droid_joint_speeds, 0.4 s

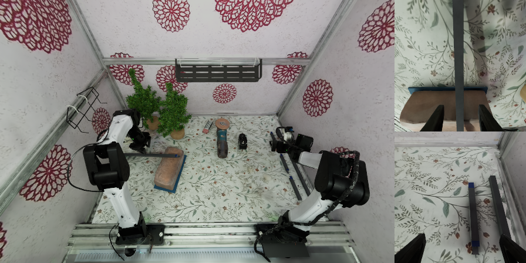R joints -23 105 51 13 -18 -14, 444 -436 74, 80 0 -60, 0 -100 0, 93. L joints 8 116 101 -78 7 -69, 373 336 123, -3 -12 -99, 97 -24 0, 45. Camera -56 59 795, 63 0 -77, -1 -100 0

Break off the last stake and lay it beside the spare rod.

[-0.01, -0.30, -0.16, -0.14, -0.01, 0.00, 0.00, 0.00, 0.00, 0.00, 0.00, 0.00, 0.00, 0.52]
